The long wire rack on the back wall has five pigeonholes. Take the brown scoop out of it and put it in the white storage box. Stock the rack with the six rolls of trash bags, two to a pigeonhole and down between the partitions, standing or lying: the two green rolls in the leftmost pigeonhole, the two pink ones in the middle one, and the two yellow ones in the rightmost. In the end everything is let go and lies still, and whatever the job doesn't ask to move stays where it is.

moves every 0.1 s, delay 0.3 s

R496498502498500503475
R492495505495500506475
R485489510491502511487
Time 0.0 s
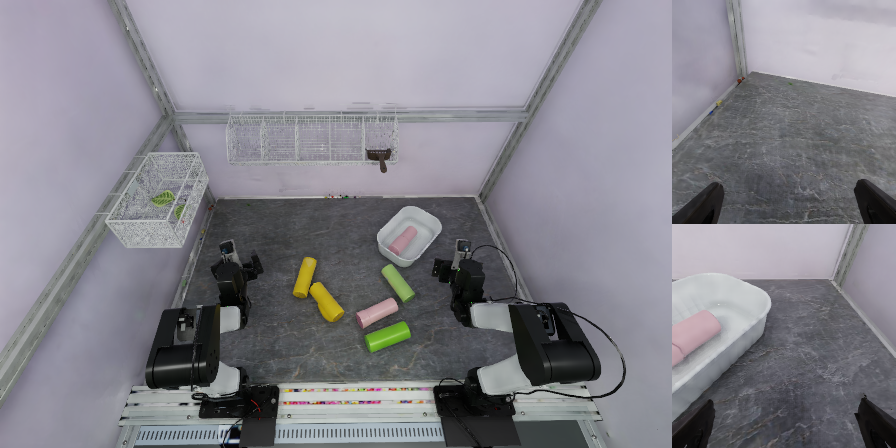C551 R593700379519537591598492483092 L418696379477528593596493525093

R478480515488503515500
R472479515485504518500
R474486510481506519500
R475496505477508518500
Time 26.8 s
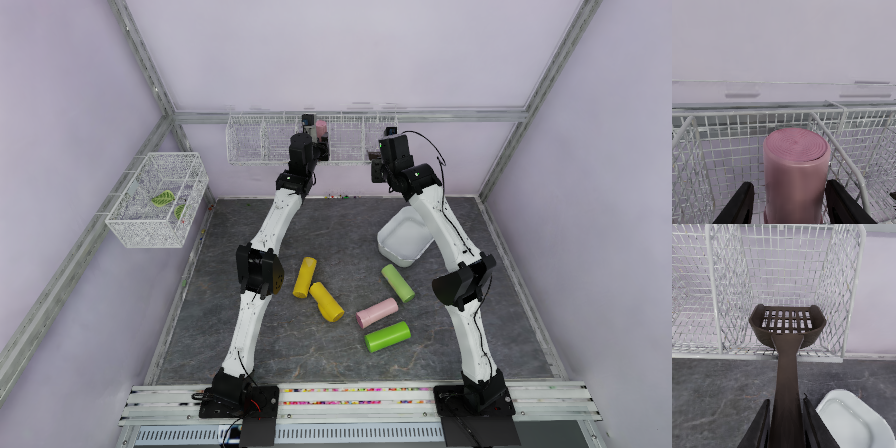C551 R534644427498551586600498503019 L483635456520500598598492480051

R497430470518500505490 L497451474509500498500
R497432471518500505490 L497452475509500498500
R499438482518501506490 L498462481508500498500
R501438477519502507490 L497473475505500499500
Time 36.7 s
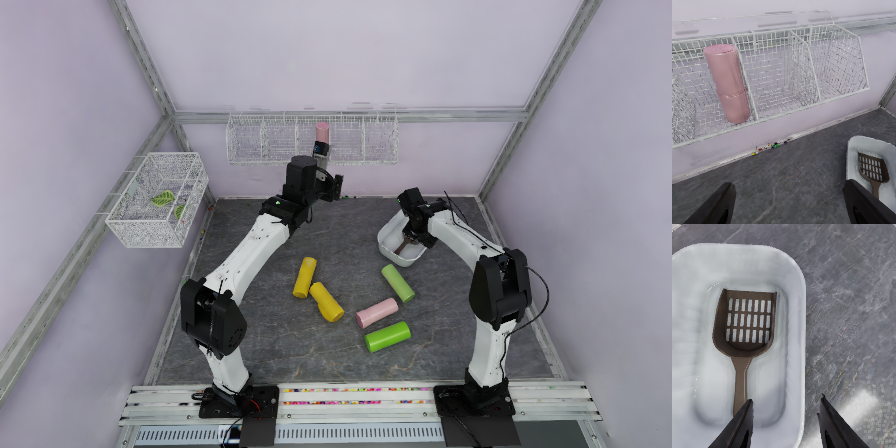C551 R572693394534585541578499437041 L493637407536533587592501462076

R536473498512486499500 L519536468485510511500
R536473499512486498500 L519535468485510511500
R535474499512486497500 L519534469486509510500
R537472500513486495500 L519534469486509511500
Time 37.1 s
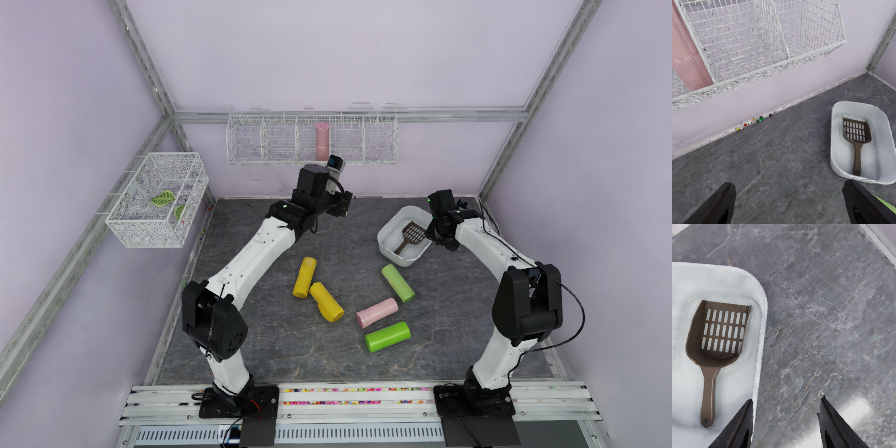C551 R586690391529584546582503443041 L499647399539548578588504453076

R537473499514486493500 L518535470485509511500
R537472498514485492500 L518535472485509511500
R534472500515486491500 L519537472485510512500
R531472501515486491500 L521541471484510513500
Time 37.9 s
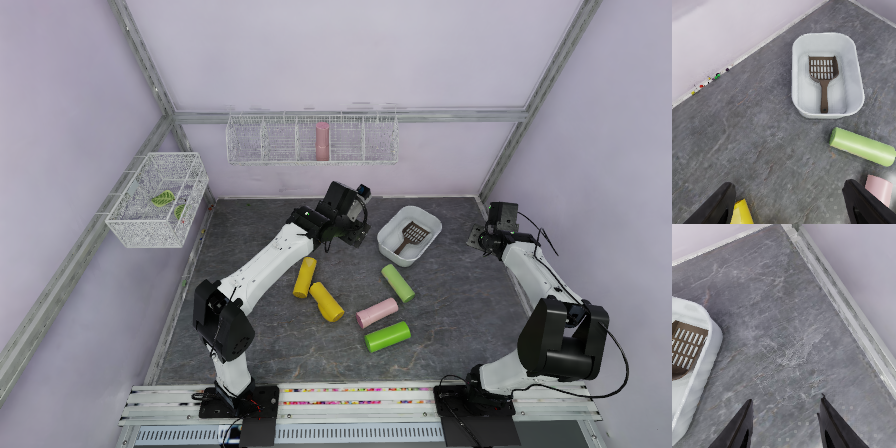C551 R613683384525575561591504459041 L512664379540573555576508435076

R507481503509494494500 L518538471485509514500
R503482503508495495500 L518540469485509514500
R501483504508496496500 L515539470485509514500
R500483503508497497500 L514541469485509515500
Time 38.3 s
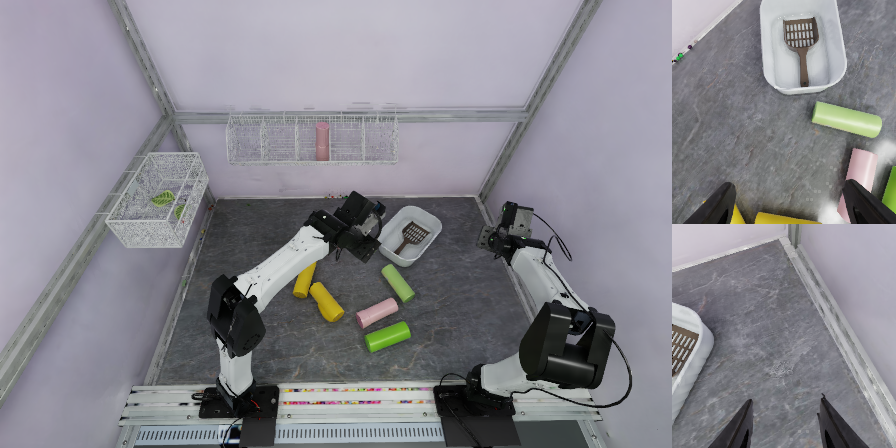C551 R617681384525572565593501464041 L518671372536582544569508428076

R501484503508498497500 L514540469485509515500
R501484502507498497500 L514538470486508515500
R502485502506499498500 L514539467486509516500
R502489503504499498500 L512539467486509516500
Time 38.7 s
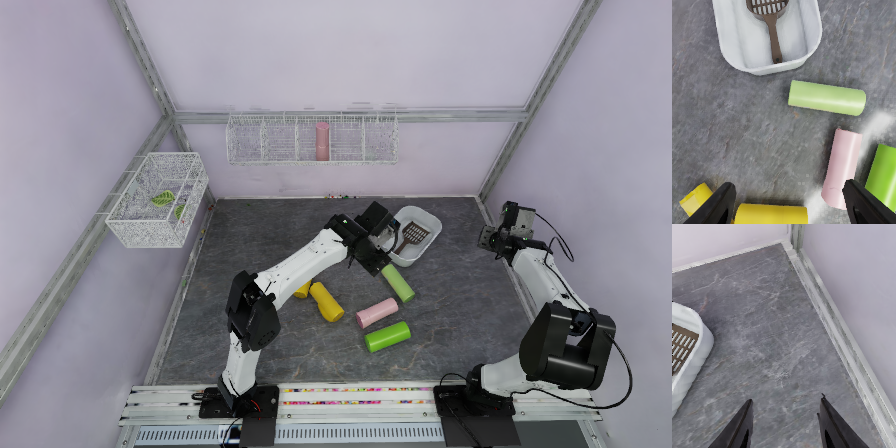C551 R617681384524571566594500466041 L524680364530590532561508421076

R501496502 L509538469486508515500
L503531476488505513500
L501527479489504512500
L501524481491504511500
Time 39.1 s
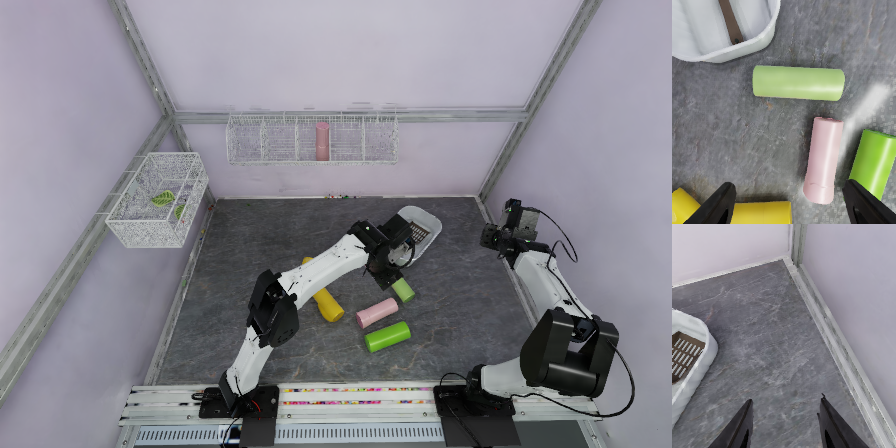C551 R618676385525566571594500467041 L531689354521596520551506414076

R500502499 L502523481491504510500
L501525481491504510500
L499523483491503510500
R500502499 L498521485492503509500
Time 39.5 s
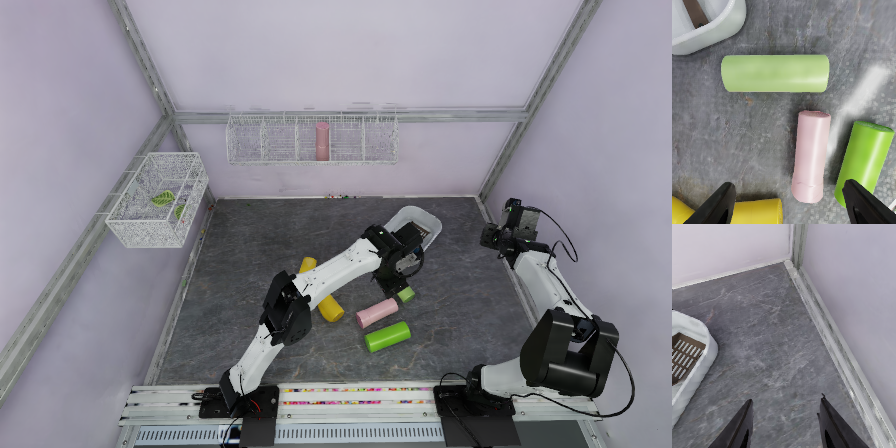C551 R618676385525566571595500467041 L533692351516598515548505412076

L497520486493502509500
L497520486493502509500
L498520486493502508500
L497519488493502508500
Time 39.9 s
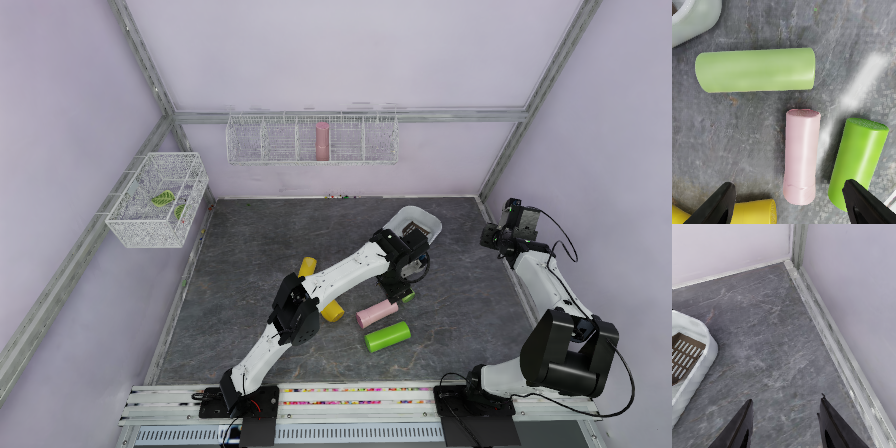C551 R618676385525566571595500467041 L535695348513599511545504411076

L495518490494501507500
L495515492494501507500
L494514492495501506500
L495514492495501506500
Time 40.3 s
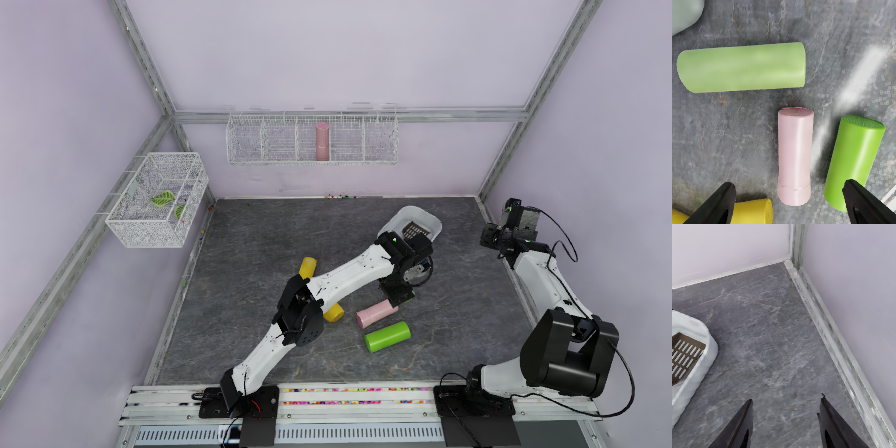C551 R618676385525566571595500467041 L536697346510599509543504410076

L494515492495500506500
L495515492495500505500
L497510495496500504500
L498503497
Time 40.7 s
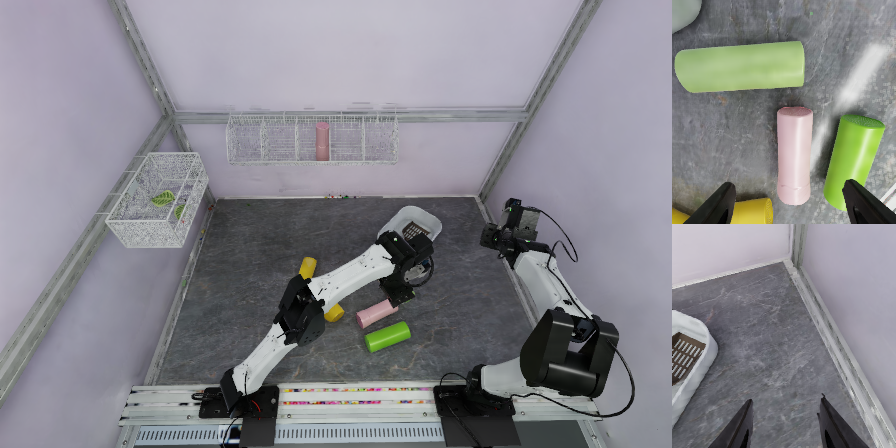C551 R618676385525566571595500467041 L536698345509599508543504410076

hold
L500497500
L501497501
L501497501
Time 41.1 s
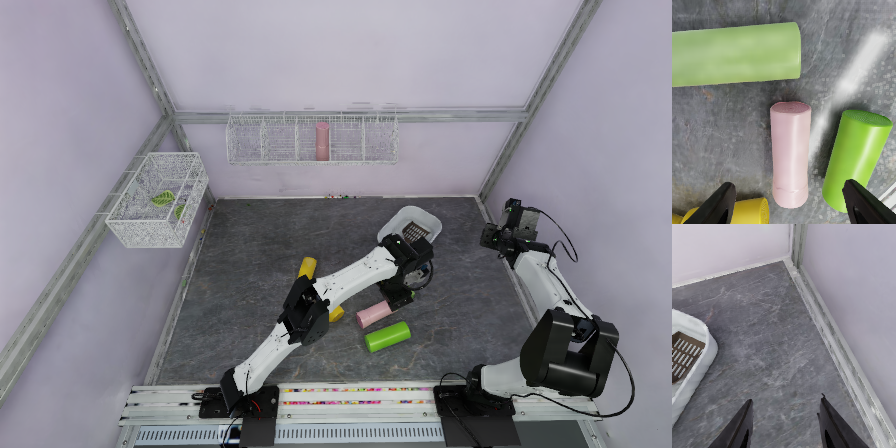C551 R618677385525566571595500467041 L535701344504600504542502409076

hold
hold
hold
L501504501500500500492
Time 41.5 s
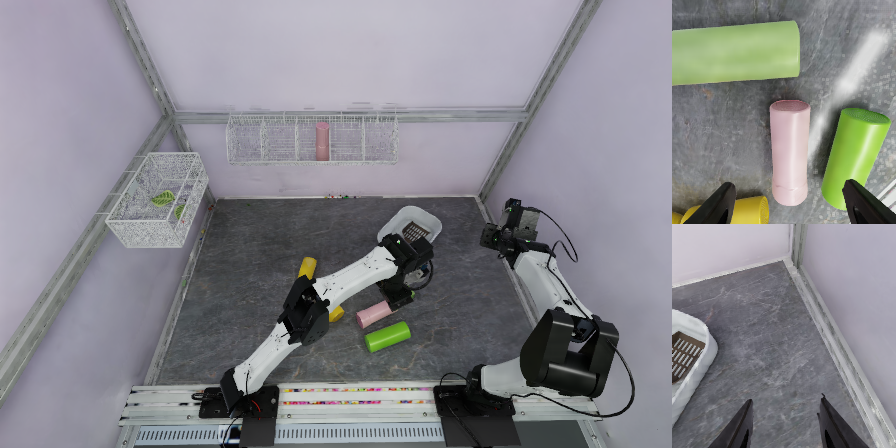C551 R618677385525566571595500467041 L535701344504600504542502409076

L502508501500499501492
L504520501498499504495
L506531501496499506500
L504530501496499506500
L499531498496499507500
L497524497497498505500
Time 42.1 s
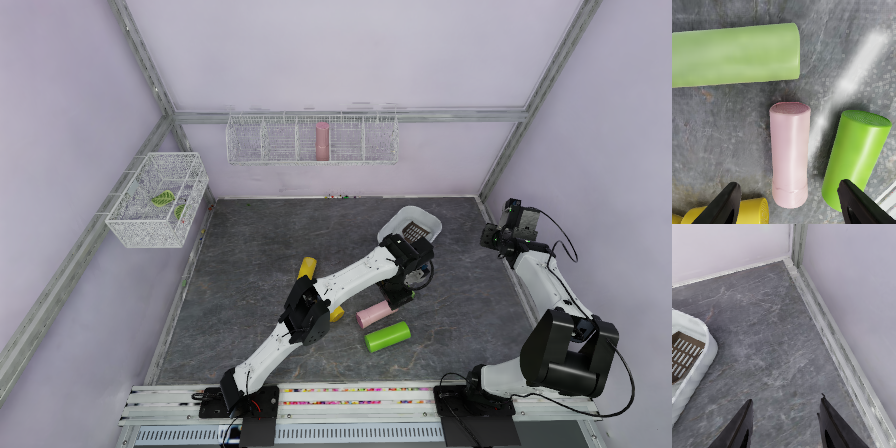C551 R618677385525566571595500467041 L536702344504600504542502409069

L500520499498498503500
L500521499499499503500
L500523499498499503500
L500522499499499503500
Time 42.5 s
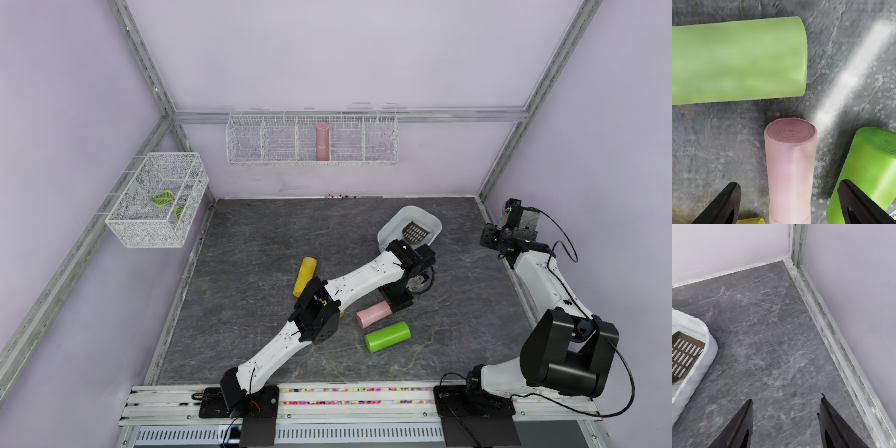C551 R618677385525566571595500467041 L537711344499600500542501409069

L500520500
L499519499
L499519500
L499519500
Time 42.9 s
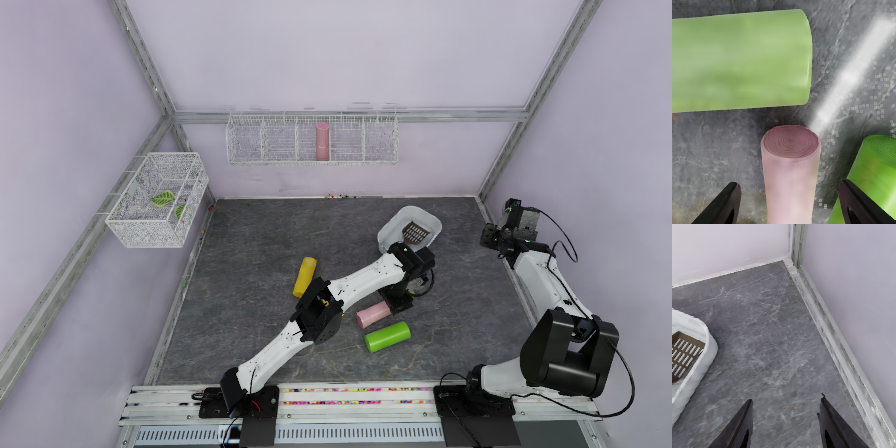C551 R618677385525566571595500467041 L537715344498600500543501410069

L500514501
L500511500
L499508500
L499507500
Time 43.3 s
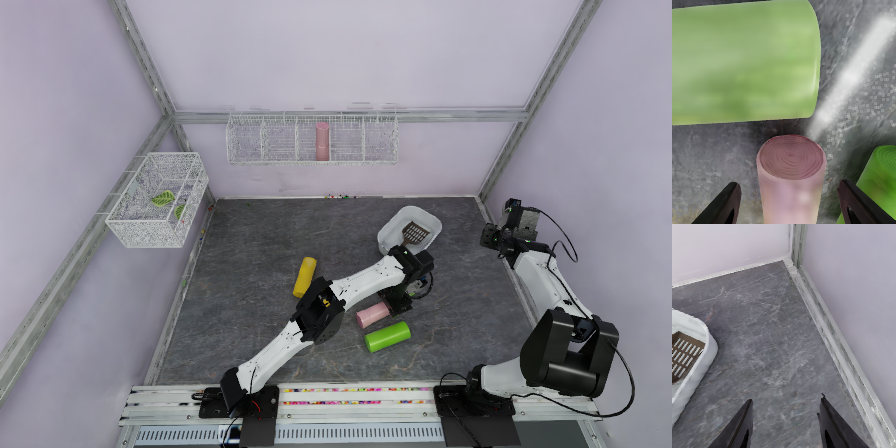C551 R618677385525566571595500467041 L537718344497600499543501410069

L498507499
L498507499
L498506499
L499504500
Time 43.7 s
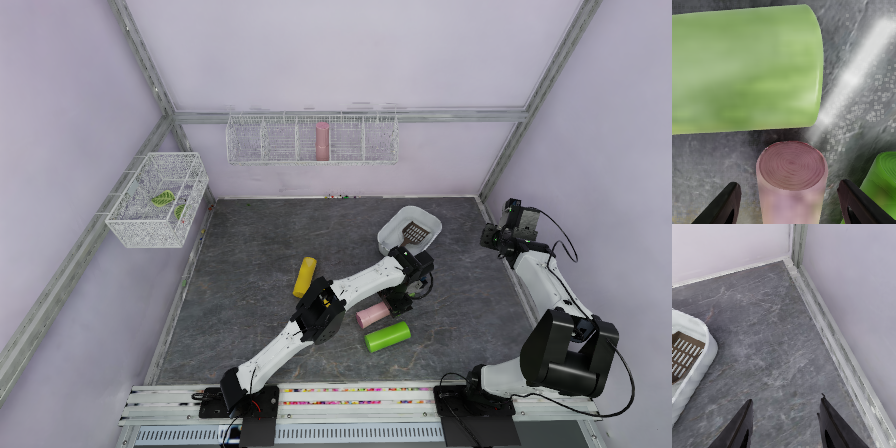C551 R618677385525566571595500467041 L538719344498600500543501410069

L500502501
L499502501
hold
hold
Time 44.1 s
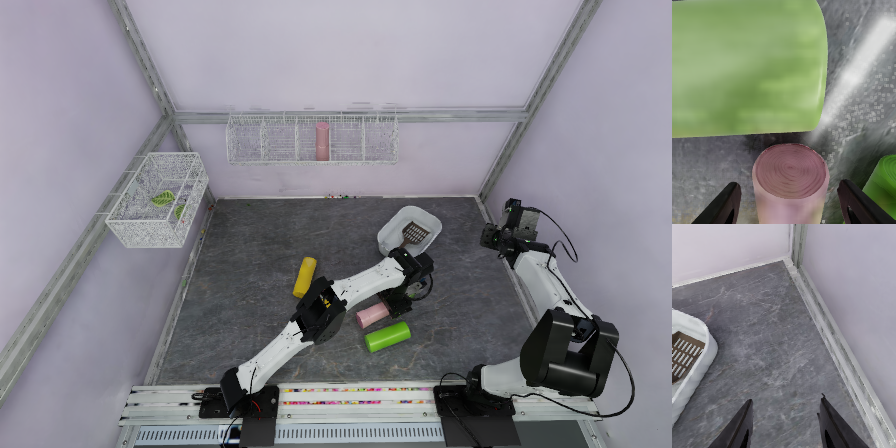C551 R618677385525566571595500467041 L538720344497600499543501410069

hold
L499501500499500500460
L499501500499500500460
L499501500499500500460
L499501500500500500462
L499501500500500501463
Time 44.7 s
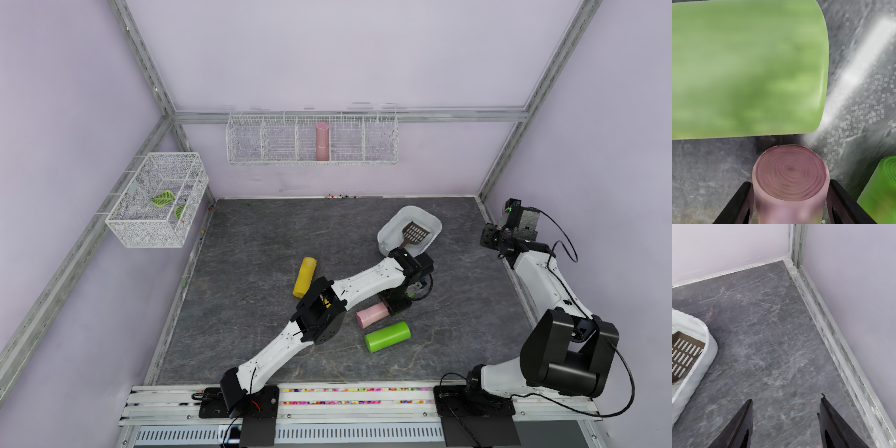C551 R618677385525566571595500467041 L538720344497600499543501410044

L499501500500500501463
L499485500
L499470500
L496454499502500496490
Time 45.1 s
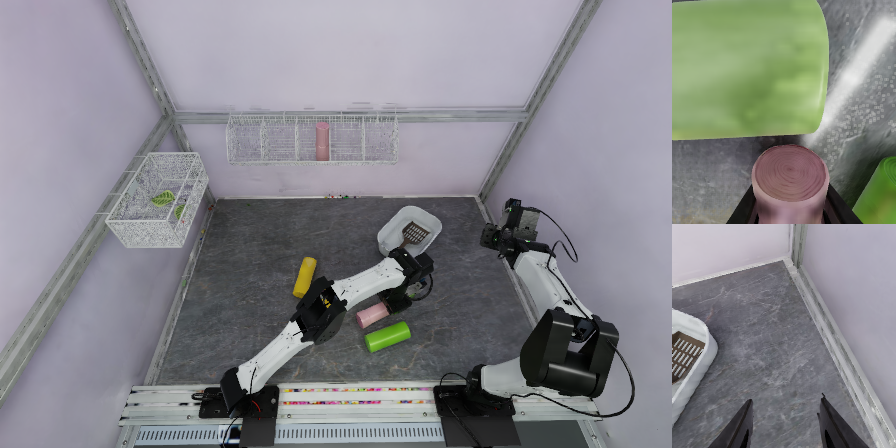C551 R618677385525566571595500467041 L538720344497600499543501410039

L491441496504500493490
L480432504509498489490
L482418519517495481490
L491428523516495481490
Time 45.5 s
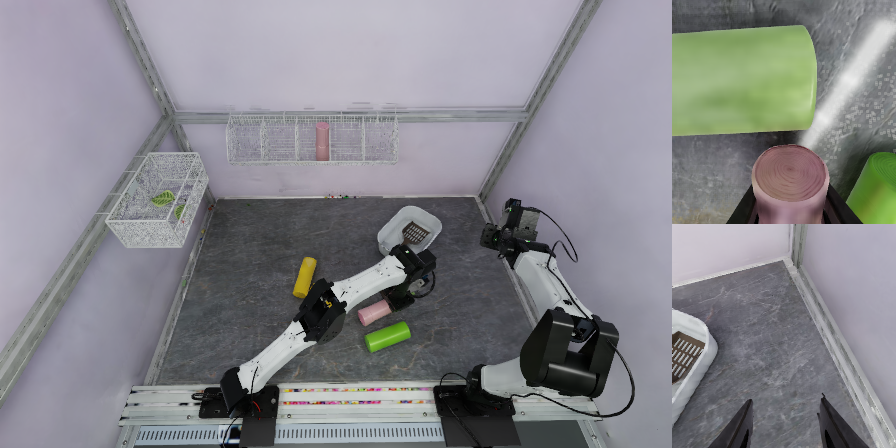C551 R618677385525566571595500467041 L536717343495600498543500410039

L490433537520493479490
L488443545522491480490
L478447547523489481490
L477436552526488480490
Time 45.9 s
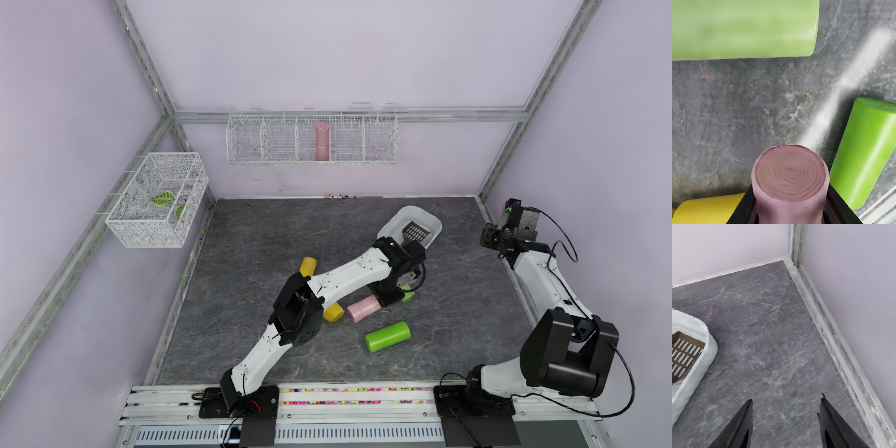C551 R618677385525566571595500467041 L531699346508599508547503412039

L490440542523491481490
L491437542525491481490
L488438542525491482490
L479436546527488482490
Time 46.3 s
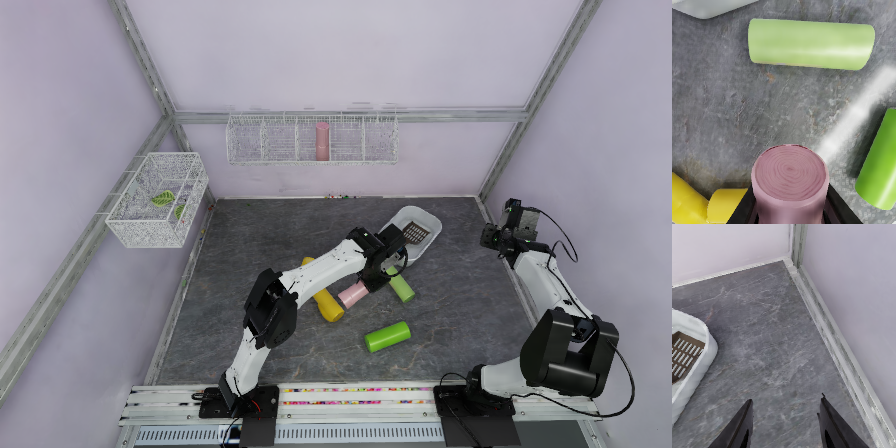C551 R618677385525566571595500467041 L521691357517596524558510419039

L484441541523490484490
L484435542525489483490
L484433542527489482490
L477430546529487481490
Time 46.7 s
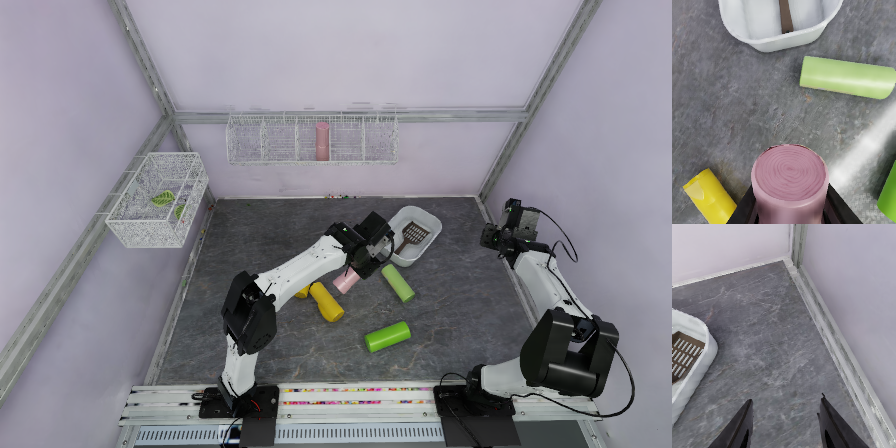C551 R618677385525566571595500467041 L516684365523590538565515425039

L482436538525489484490
L482429541527488483490
L482426541528488482490
L485436533524490485490
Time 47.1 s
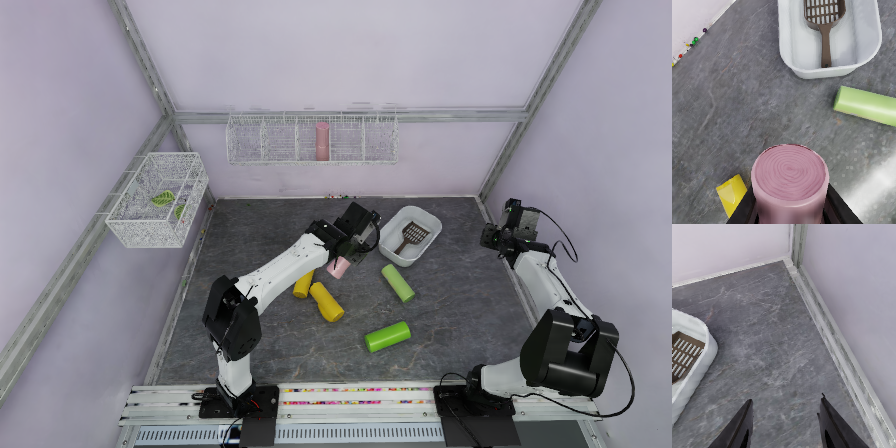C551 R618677385525566571595500467041 L510676374526581553573519435039

L479430536526488484490
L477423538529487483490
L481430530525489485490
L476424534527487484490
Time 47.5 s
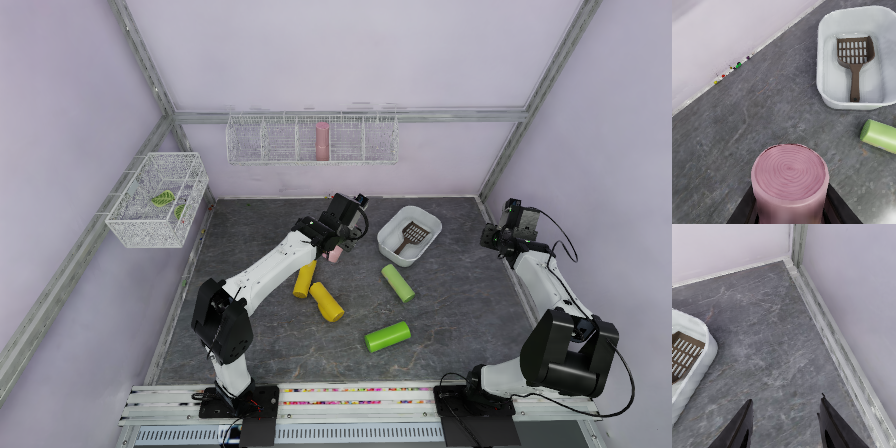C551 R618677385525566571595500467041 L505668384527570567581522445039

L484432524523491486490
L479426528527489485490
L483433521523491487490
L477425526527488485490
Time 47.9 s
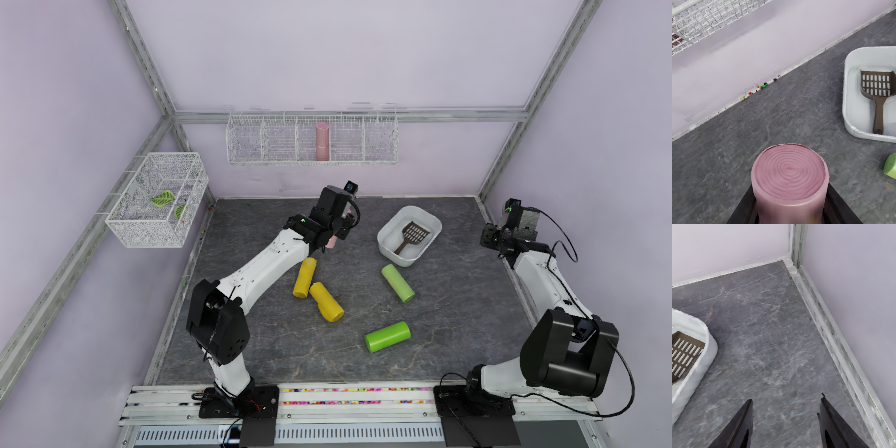C551 R618677385525566571595500467041 L500661393524559577587522456039

L481431519523491487490
L476424526527488485490
L480432519523490487490
L475424525527488485490
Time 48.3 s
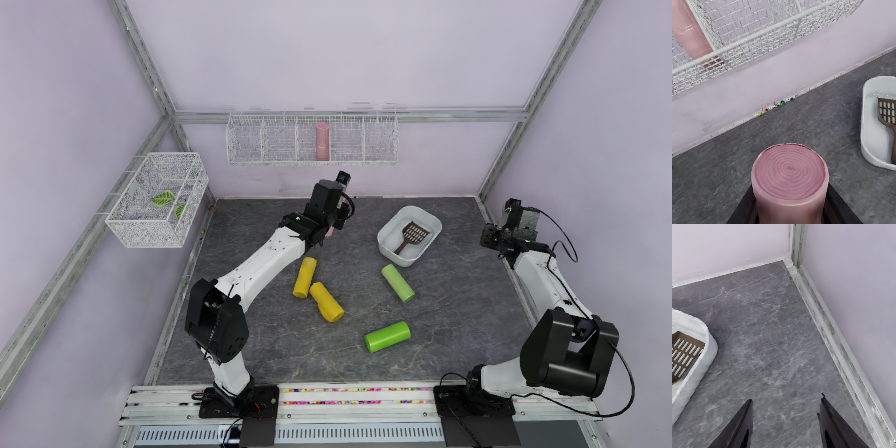C551 R618677385525566571595500467041 L496655399521548585591522465039

L481432519523491487490
L476425526527488486490
L472421532530486485490
L477426527527488486490
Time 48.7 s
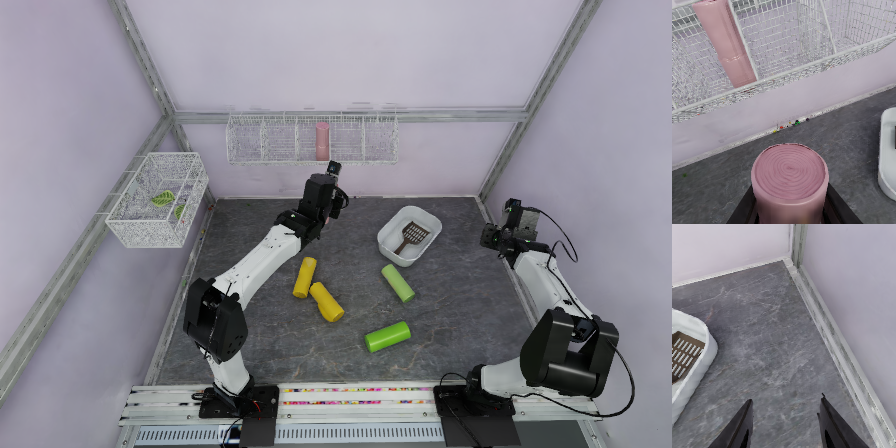C551 R618677385525566571595500467041 L490647406516536592595519476039

L472422528529487485490
L479429516525490487490
L475421521529488486490
L478429513525491488490
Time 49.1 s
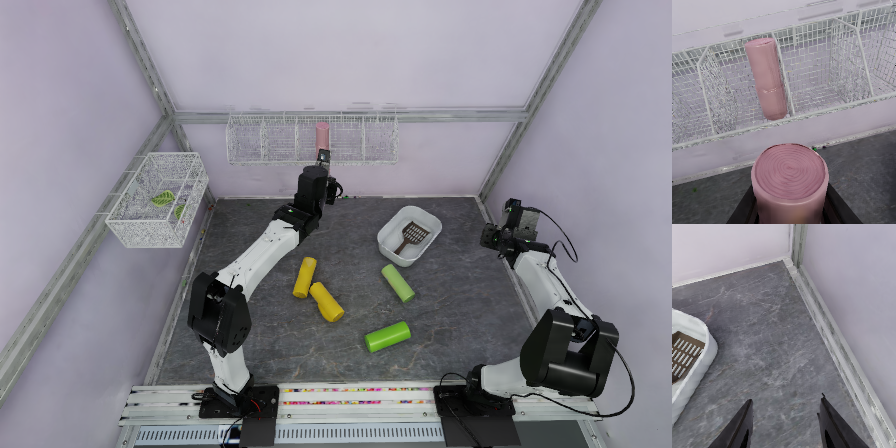C551 R618677385525566571595500467041 L486641414509524597598516487039

L472423520528488486490
L476431512524491488490
L481436506521493490490
L486446497517496492490
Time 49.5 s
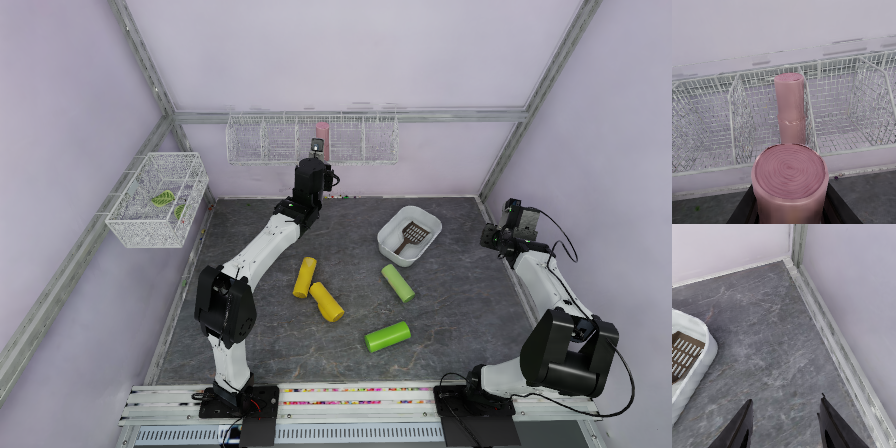C551 R618677385525566571595500467041 L481633422501511599599511498039

L490449493515497493490
L491450493515498493490
L491450493515498493490
L492454494514498493490
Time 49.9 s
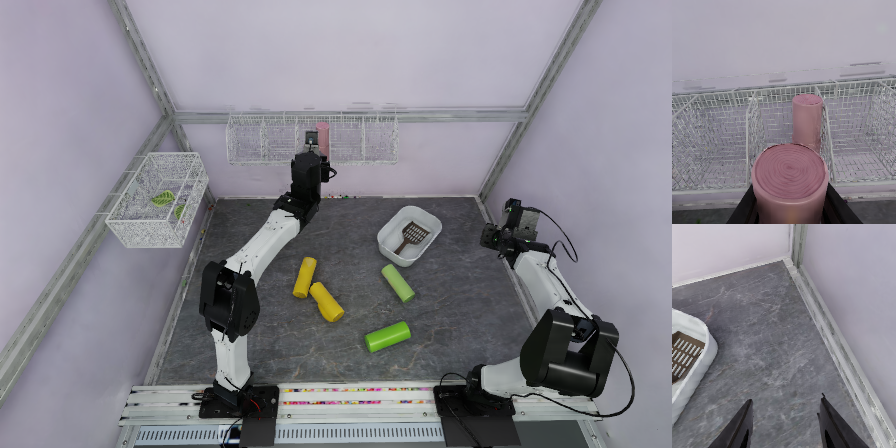C551 R618677385525566571595500467041 L479630425497505600600508502039

L493463494511499495490
L494475494507499497490
L496486495504500498490
L498491495
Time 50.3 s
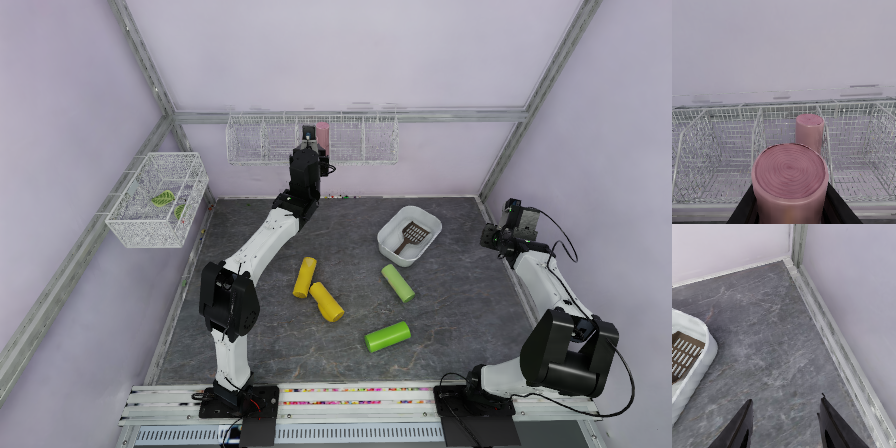C551 R618677385525566571595500467041 L478622425496498600600504504039

L499493496
L500497497
hold
L501505501
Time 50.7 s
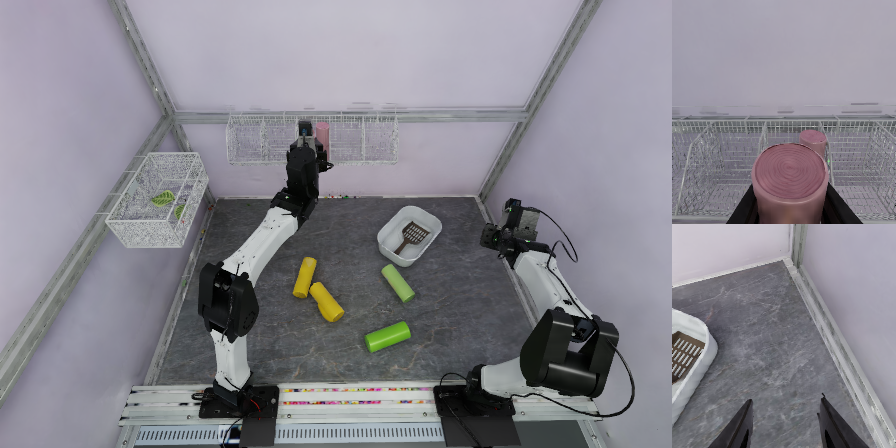C551 R618677385525566571595500467041 L477618424495493600600501505039

L502506502
L501506501
L501506501
L501506501
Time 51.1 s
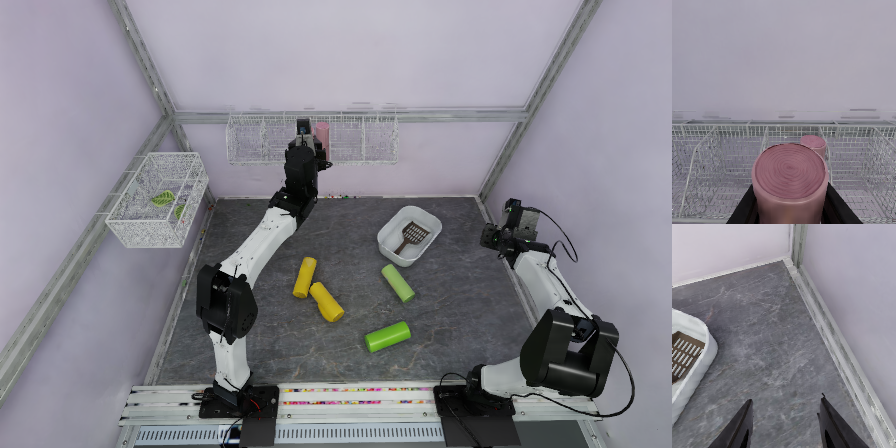C551 R618677385525566571595500467041 L476616423495491599600501505039

L501506501
L500506501
L500506501
L500506507
L500504512499500502490
L499503526500499503490
L500504540502499504490
L503509537500500504490
L504520540498500506490
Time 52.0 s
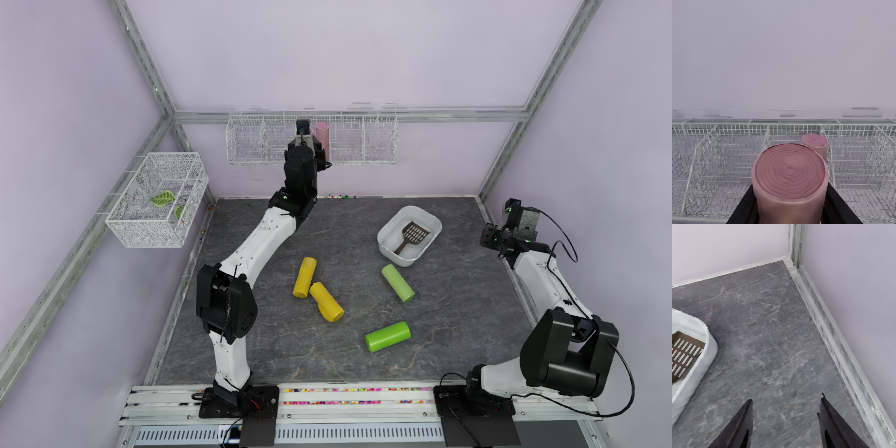C551 R618677385525566571595500467041 L475616424494491599600501506039

L505520542498500507490
L505514542501501507490
L504524538500500507490
L503533532497500507490
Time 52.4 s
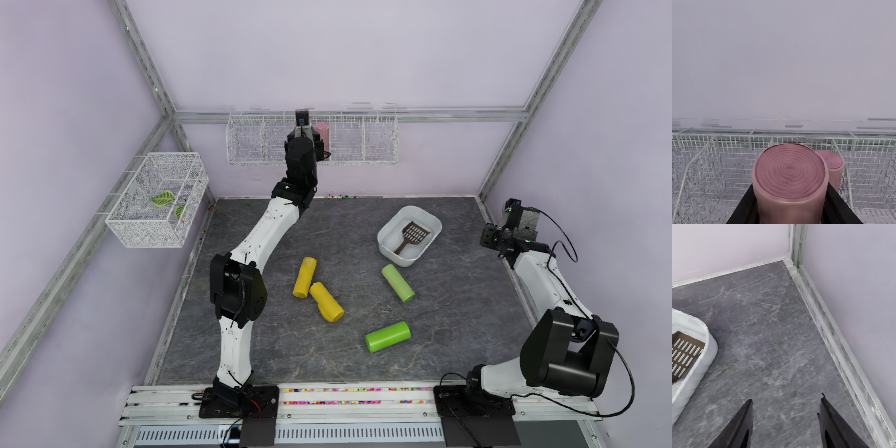C551 R618677385525566571595500467041 L474616436491488599600502509039

L505534527497500506490
L506526520498501505490
L505521516499501504490
L504516513501501503490
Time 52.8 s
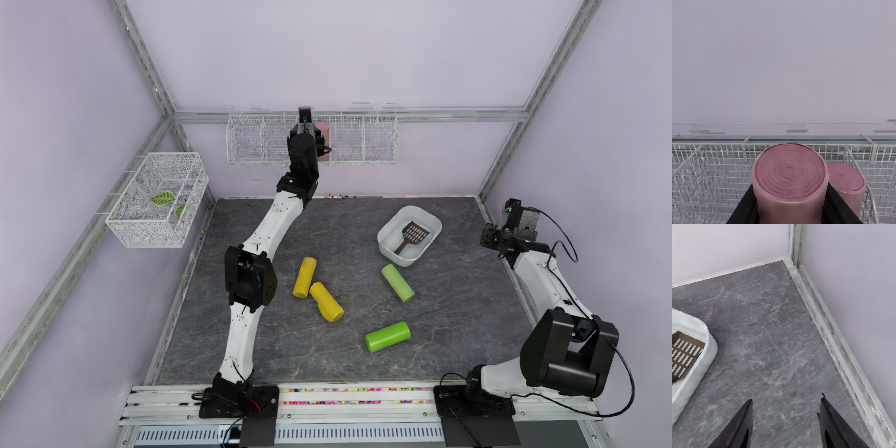C551 R618677385525566571595500467041 L473621445490487599599505511039

L503514512501501503490
L503513512502501503490
L503514512501501503490
L504512511
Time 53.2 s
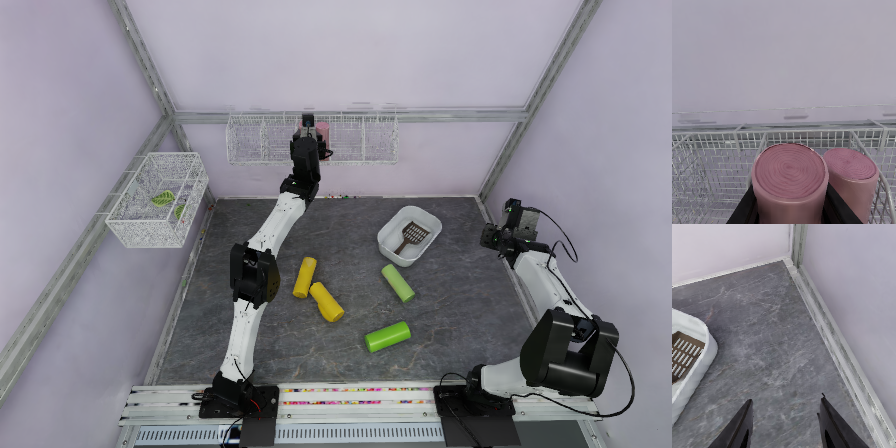C551 R618677385525566571595500467041 L474627448489490599599507512039

L504513510
L505512510
L504512510
L504512509
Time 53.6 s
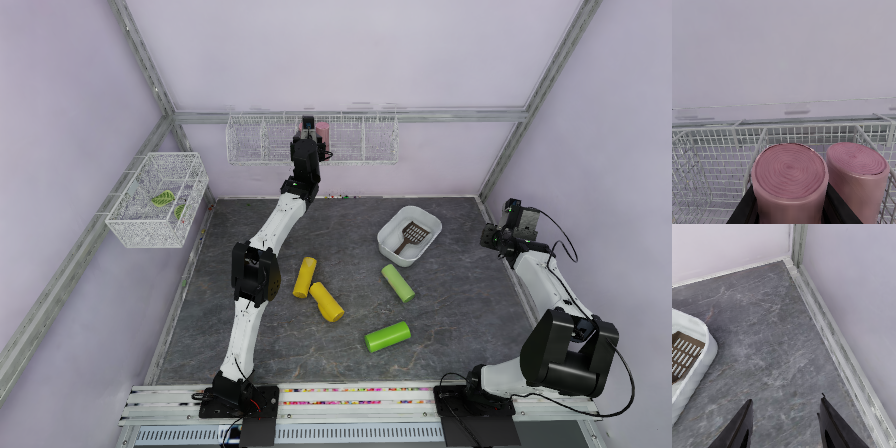C551 R618677385525566571595500467041 L474629450489490599599508512039

L504512509
L504510508501501502514
L505510508501502502513
L505511508501502502512
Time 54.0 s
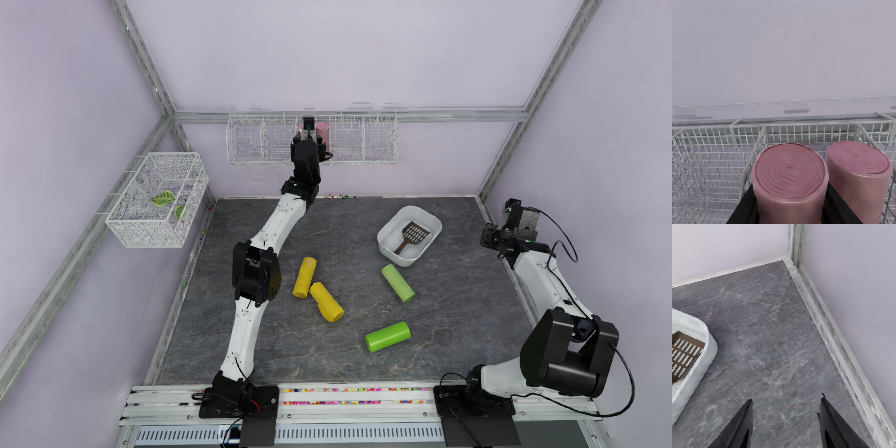C551 R618677385525566571595500467041 L473630450489489599599508512039

L505513508
L504516508498501502500
L503516506497501502500
L502510504497501502500
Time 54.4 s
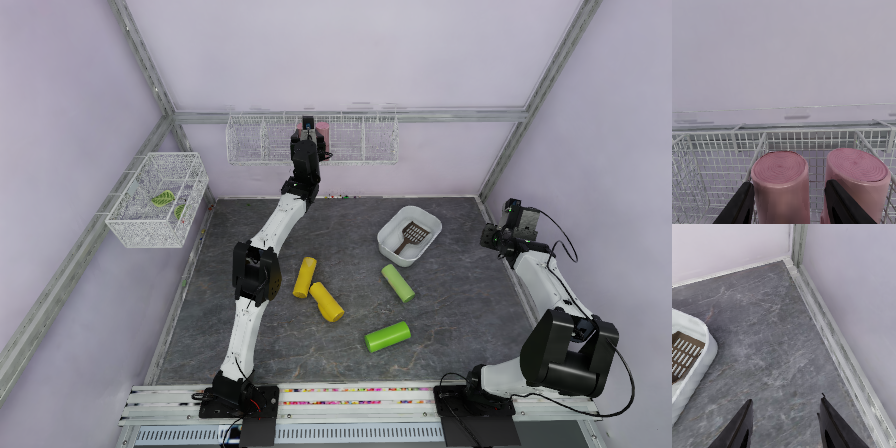C551 R618677385525566571595500467041 L474628451489485598599507512050

L503504501
L502504501
L502504500
L502504500
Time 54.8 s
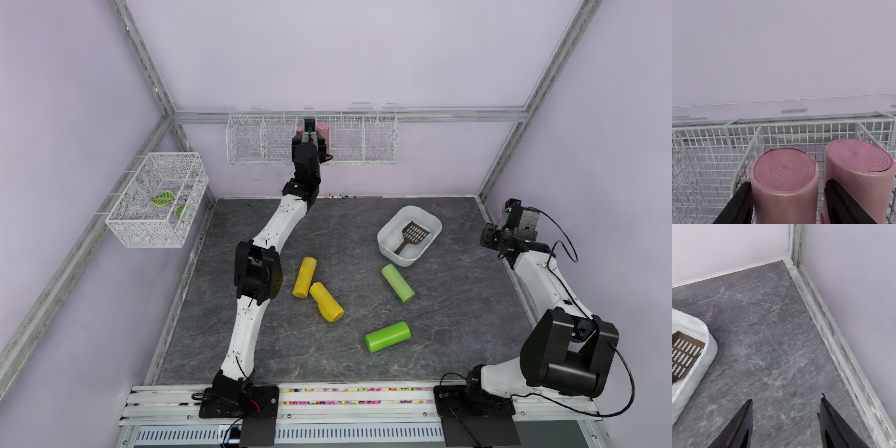C551 R618677385525566571595500467041 L474631452490486599599509511050

L502504500
L502504500
L501504500
L501503500
L501503500
L501503500
L501503500
L501503500
L501502500
L501502500
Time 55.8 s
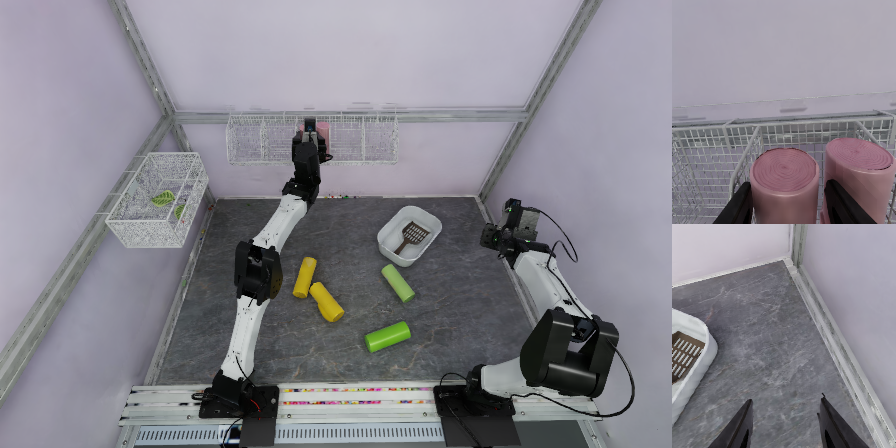C551 R618677385525566571595500467041 L474632452491487599599509511050

L500502500
L501502500
L501502500
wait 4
L500491495502499500500
L500481490504499500500
L501469480505499500500
L501457470506499500500
L501451457506499499500
L501442447508499497500
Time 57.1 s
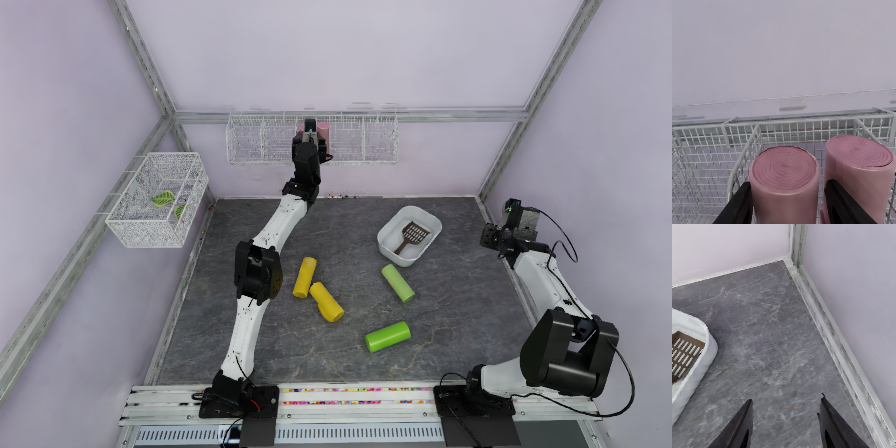C551 R618677385525566571595500467041 L474633452491489599599511510050

L498443456510498496500
L495445462512497495500
L496461462508498497526
L500478456502500499526
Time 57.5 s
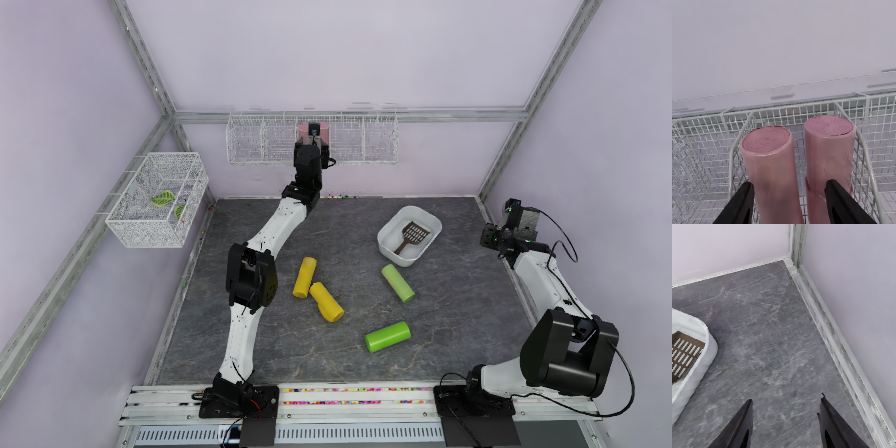C551 R618677385525566571595500467041 L478629441495494600599514506050

L501478453501501499514
L508476452501504499500
L511479454500506499500
L509486462498506500500
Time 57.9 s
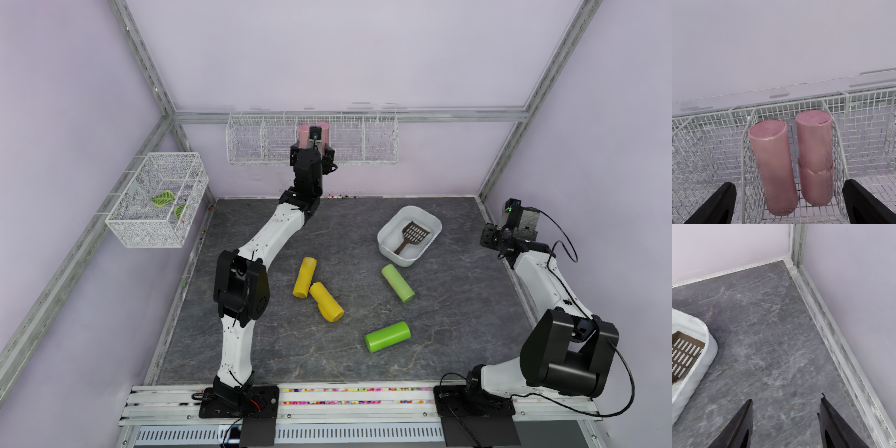C551 R618677385525566571595500467041 L479630433496498600599516504076

L512495465496507501500
L515500465494509502500
L515500467494509501500
L516498466494510501500
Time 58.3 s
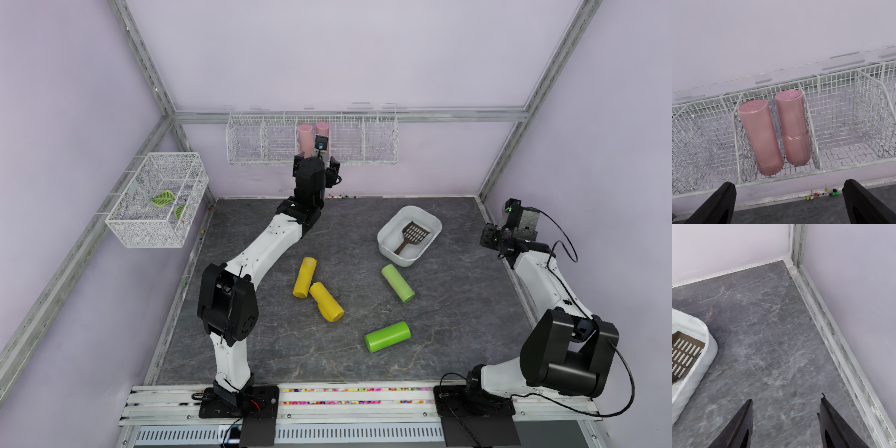C551 R618677385525566571595500467041 L484631421503506600598520496076

L516498465494510501500
L514498468495509501500
L516499467494509501500
L517501467494509501500
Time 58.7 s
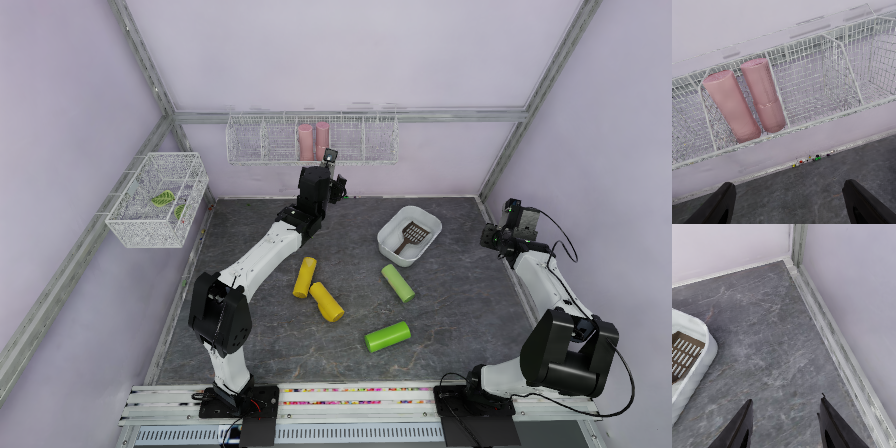C551 R618677385525566571595500467041 L490639412512521597595525483076

L515500469494508501500
L516502468494509501500
L516502468493509501500
L514501470494508501500
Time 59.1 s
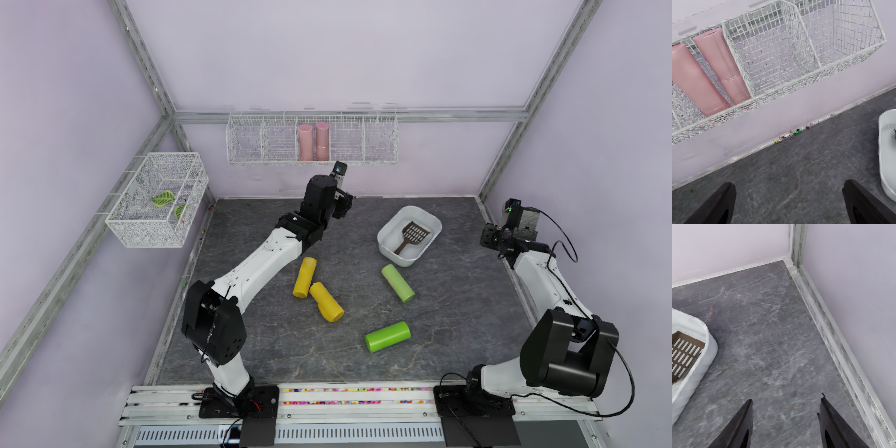C551 R618677385525566571595500467041 L496646402521535591591527469076

L516502469493508502500
L517503468493508502500
L515501471494507501500
L516500471494507501500
